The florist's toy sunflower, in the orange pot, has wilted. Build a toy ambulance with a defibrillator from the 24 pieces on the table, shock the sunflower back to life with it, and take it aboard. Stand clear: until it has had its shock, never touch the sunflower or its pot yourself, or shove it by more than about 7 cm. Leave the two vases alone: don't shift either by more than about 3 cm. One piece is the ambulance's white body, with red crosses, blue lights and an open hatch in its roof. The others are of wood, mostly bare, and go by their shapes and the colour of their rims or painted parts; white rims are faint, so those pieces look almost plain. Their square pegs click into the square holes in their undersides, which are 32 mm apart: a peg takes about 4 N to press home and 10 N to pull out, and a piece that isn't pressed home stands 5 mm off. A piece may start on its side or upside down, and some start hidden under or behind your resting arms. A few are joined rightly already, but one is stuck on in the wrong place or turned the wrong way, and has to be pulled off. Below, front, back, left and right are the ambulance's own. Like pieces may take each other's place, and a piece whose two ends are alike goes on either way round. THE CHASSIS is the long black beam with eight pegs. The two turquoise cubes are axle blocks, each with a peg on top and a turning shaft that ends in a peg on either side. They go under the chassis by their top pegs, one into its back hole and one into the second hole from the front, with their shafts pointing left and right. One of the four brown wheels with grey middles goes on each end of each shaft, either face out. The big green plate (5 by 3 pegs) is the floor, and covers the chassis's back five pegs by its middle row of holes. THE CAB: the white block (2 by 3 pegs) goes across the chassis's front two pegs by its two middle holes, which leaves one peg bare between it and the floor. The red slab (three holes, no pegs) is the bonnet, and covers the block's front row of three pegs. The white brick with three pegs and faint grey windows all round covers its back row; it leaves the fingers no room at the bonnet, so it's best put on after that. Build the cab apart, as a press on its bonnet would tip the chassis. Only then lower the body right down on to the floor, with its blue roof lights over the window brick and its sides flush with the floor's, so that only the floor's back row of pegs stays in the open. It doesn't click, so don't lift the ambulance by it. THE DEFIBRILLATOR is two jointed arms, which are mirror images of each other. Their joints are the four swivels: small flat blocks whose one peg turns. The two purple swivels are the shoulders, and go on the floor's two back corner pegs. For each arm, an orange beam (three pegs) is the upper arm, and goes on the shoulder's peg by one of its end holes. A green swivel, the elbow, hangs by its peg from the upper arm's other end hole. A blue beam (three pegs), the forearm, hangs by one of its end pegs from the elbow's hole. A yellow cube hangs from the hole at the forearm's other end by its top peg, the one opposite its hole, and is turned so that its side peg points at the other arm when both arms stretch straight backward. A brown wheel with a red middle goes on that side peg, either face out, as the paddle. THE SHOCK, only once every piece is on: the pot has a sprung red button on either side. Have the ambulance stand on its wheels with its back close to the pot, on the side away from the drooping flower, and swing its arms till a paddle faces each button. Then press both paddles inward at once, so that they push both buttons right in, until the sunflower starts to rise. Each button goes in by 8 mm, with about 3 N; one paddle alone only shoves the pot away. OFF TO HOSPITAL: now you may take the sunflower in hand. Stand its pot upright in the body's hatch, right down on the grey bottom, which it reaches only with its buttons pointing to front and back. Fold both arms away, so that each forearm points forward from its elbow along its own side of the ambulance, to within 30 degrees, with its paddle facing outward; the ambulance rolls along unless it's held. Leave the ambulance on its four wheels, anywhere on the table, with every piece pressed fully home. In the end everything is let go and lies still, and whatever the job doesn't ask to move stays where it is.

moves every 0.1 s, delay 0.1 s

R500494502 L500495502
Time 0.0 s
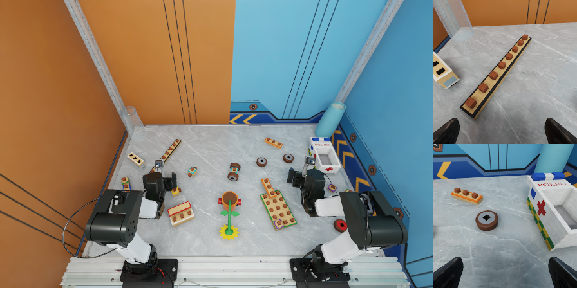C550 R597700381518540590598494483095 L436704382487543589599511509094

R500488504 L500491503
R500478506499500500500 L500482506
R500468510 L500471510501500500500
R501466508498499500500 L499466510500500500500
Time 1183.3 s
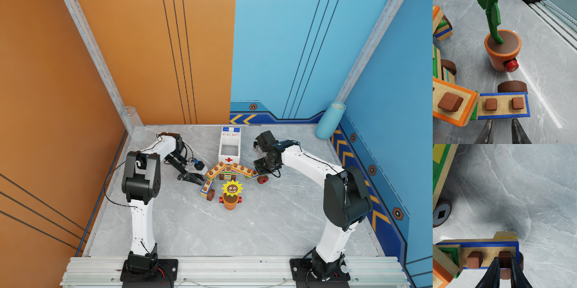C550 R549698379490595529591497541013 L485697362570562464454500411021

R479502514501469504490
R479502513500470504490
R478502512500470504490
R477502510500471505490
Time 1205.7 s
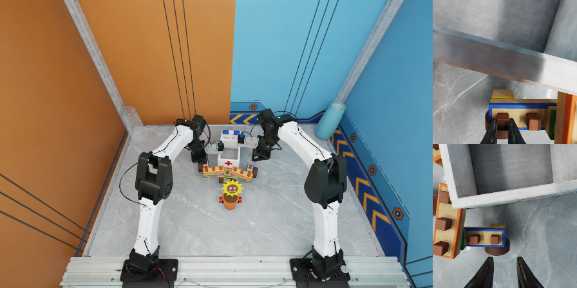C550 R540687388469595507524500597027 L487699391525597503507502400013

L515502498499508495490
L514502499499506495490
L514501501499504494490
L514501501499504494490
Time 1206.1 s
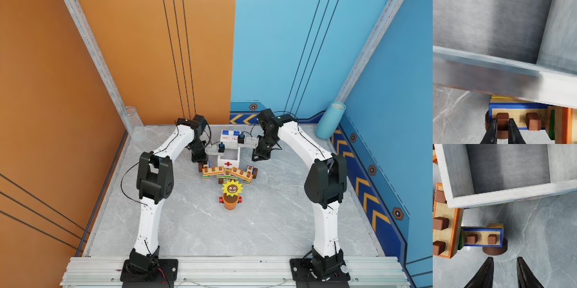C550 R540687388469595507524500597027 L487699390524597502504501400013

L515501502499503494490
L515501502500503494490
L515502502500503494490
L515501503500503494490
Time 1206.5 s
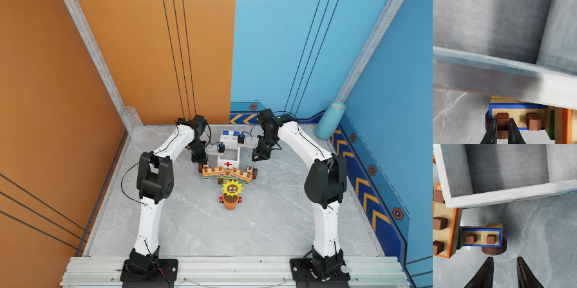C550 R540687388469595507524500597027 L487699390524597501503501400013

L514502502500503494490
L514502502500503494490
L514502502500503494490
L514502501499503494490
L514502501499503494490
L514501502499503494490
L513501502499502495490
L513501502499502495490
L513501502500502495490
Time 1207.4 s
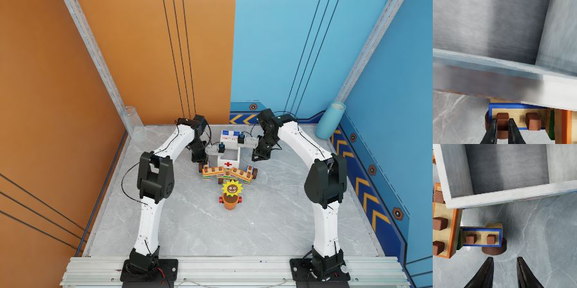C550 R540687388469595507524500597027 L487699390525597501502500400013

L513501501500502495490
L513501501500502495490
L513501502500502495490
L513501502500502495490
L513501502500502495490
L513501502500502495490
L513501502500502495490
L512501502500501495490
L511501501500501496490
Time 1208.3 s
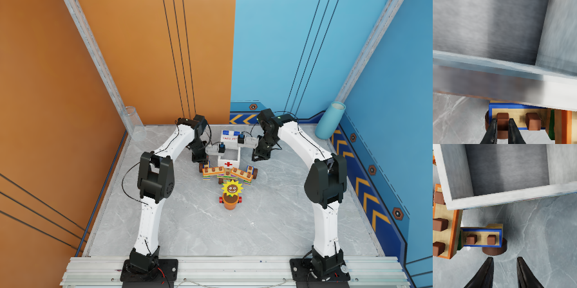C550 R540687388469595507524500597027 L488699390526597500501500400013

L508500502500500496490
L507499502501500497490
L506499502501500497490
L506499502
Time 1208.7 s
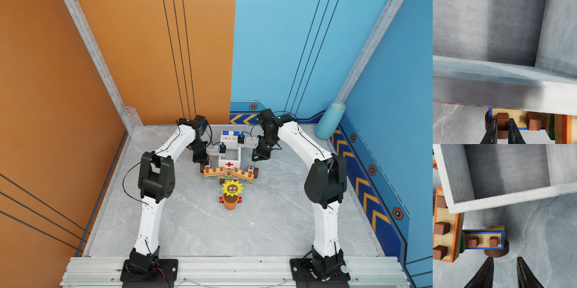C550 R540687388469595507524500597027 L489699390527596500500500400013

L505499502
L505499502500500497515
L505499502500500497515
L505499502501500497513
L502502502
L500503502
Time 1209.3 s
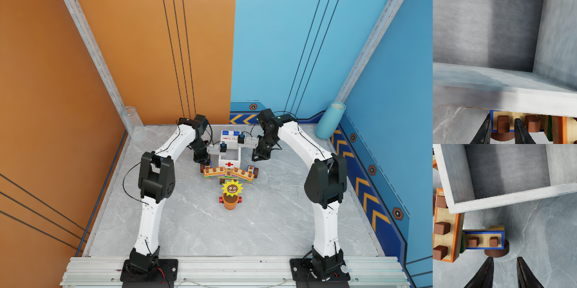C550 R540687388469595507524500597027 L491698390530595500500500400027

L498504501
L495496500
L493488500
L489477500
L487469500
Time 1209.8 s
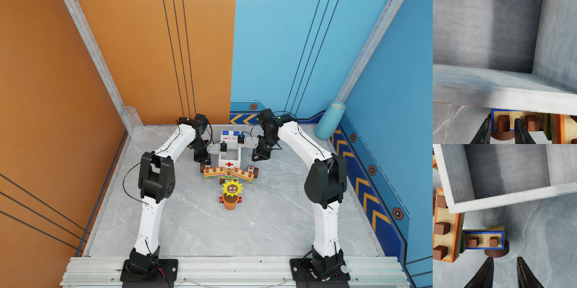C550 R540687388469595507524500597027 L491695390530595501499501400027

L486474498
L484482496497499502500
L486494494496499503500
L489500495496499503500
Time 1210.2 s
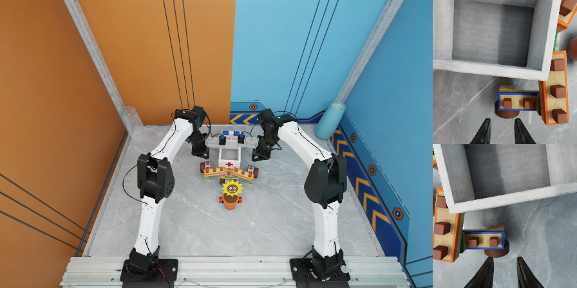C550 R540687388469595507524500597027 L490686391531595503499503400027

L491506496496499503500
L492506498497499502500
L492506500
L493505501
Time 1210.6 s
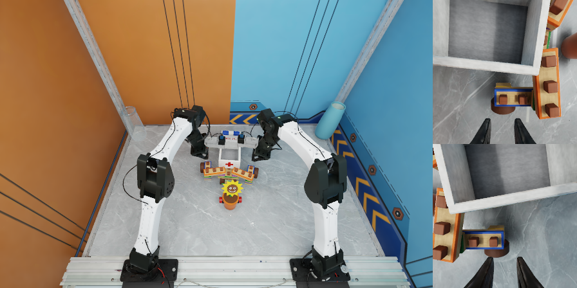C550 R540687388469595507524500597027 L489686390531595501499501400027

L493505501
L493505501
L493505501
L493505501
L493505501
L493505501
L493505501
L493505501
L493505501
L495505500
L497505500
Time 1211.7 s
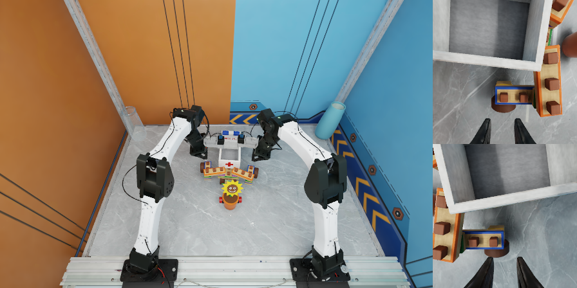C550 R540687388469595507524500597027 L488686390531595501500501400027

L498504499
L498504499
L498504499
L498503499
L498503499
L498504499
L498503499
L498504499
R513499497 L497492495
R526497494 L496481491
R547493490 L499472479501497491500
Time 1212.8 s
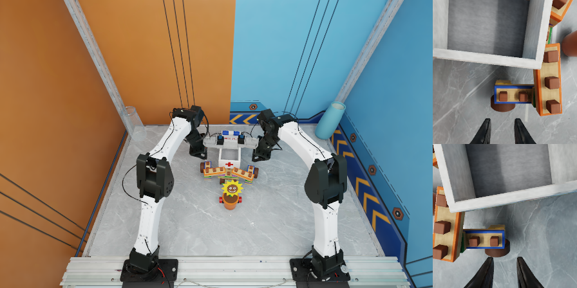C550 R542688387470595506523501597027 L488686390530595500500500400027

R560487490 L503467470502495482500
R567485487502499502500 L507472462503493474500
R566486485502497502500 L515469470507492468500
R559491482501495502500 L523474476509493463500
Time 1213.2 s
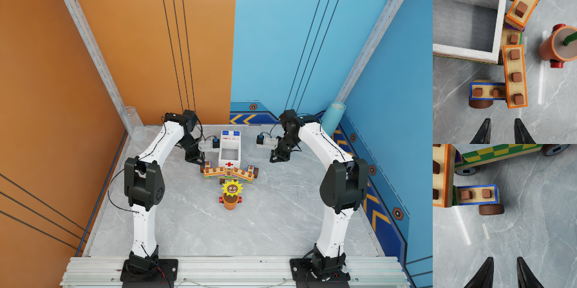C550 R566684384471595510528499596027 L486681376546589498505495400027

R552494481499494502500 L527479478508495461500
R537496483499494502500 L527482478507497460500
R525497486498494502500 L527479477507499459500
R511498489498495502500 L526475477508502460500
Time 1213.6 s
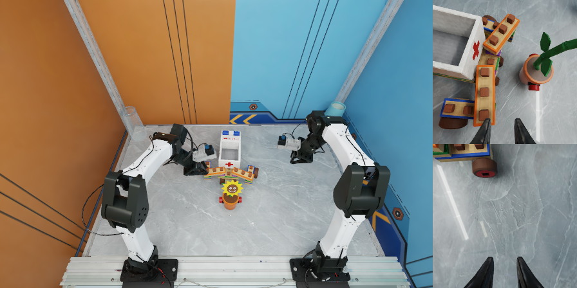C550 R583682381471595511528497596027 L492682365572569502510492401027

R501499491498495502500 L525473476508505461500
R496499493498496503500 L523475478507507464500
R496499494498498503500 L520480478507508467500
R496499495498499503500 L516488482507508473500
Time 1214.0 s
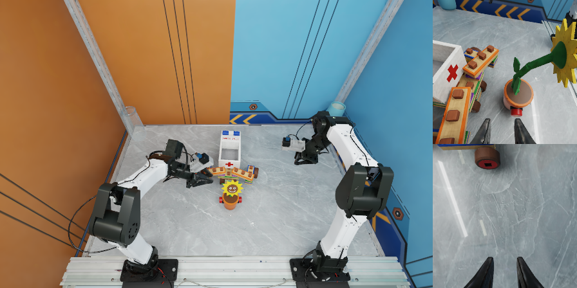C550 R584682380471595510525498597027 L497681357589546500505490401027

R496499495498499502500 L513495485507508478500
R496499495 L510502492508506484500
R496499495 L507511496507504489500
R497499495 L510518498505503493500
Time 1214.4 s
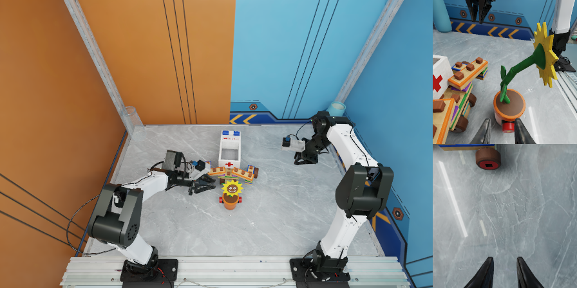C550 R584682380470595510525498597027 L499684353596529497500491400027

R497499495 L513519498504503495500
R497499496 L518511498505502496500
R497499497 L520505498505502496500
R497499497 L518500500505501497500
